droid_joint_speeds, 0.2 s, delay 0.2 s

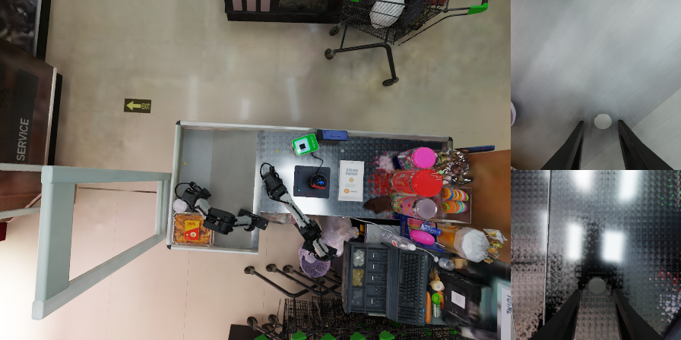R joints 60 141 118 -58 5 27, 267 207 15, 16 9 -98, 54 -84 1, 44. L joints 90 116 61 -25 5 28, 14 597 -59, 9 17 -98, 88 -47 0, 44. Camera 248 322 1308, 4 1 -100, 40 -92 0

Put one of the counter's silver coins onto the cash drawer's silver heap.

[0.00, 0.00, 0.00, 0.01, 0.00, 0.00, 0.54, 0.00, 0.00, 0.00, 0.00, 0.00, 0.00, 0.54]
